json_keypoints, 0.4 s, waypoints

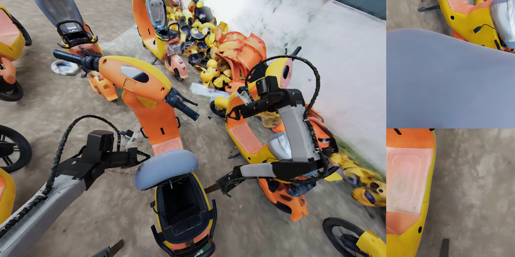R 270 -425 932, 45 1 -89, -1 -100 -1, 93. L 264 43 817, -10 -87 -48, -32 -43 84, 0. Camera 58 76 1355, 40 -44 -80, -47 -85 24
{"right": {"points": [215.7, -426.1, 1038.5, 270.6, -368.9, 932.1, 269.5, -482.0, 930.9]}, "left": {"points": [276.7, 147.9, 874.6, 261.2, 39.0, 825.4, 267.7, 47.6, 808.6]}}

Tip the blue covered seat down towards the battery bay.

{"left": {"points": [276.0, 146.7, 876.1, 255.8, 37.4, 829.8, 262.1, 45.4, 812.5]}}
